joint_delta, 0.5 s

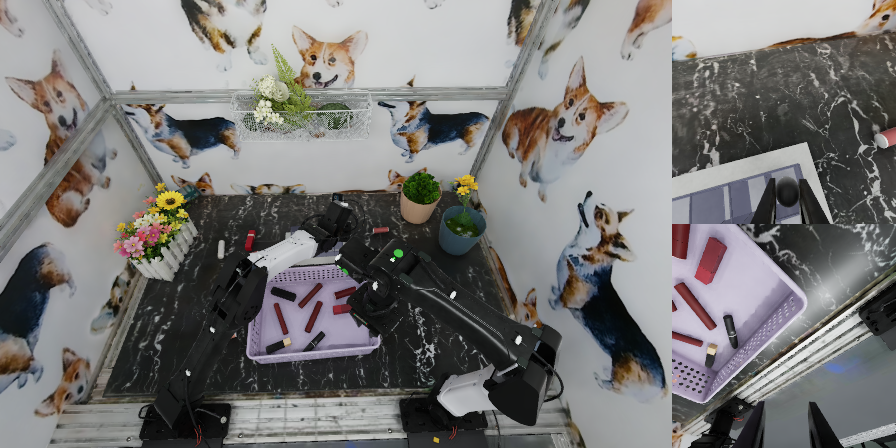R joints 46 79 83 -90 -9 92, 136 -120 214, -7 14 -99, -70 -71 -5, 30. L joints -40 143 120 -19 -21 -19, 536 -67 84, 76 -16 -63, -20 -98 1, 16. Camera -129 -44 889, 64 -2 -77, -3 -100 0

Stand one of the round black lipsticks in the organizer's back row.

R500500500500500500499 L500500502499500500520
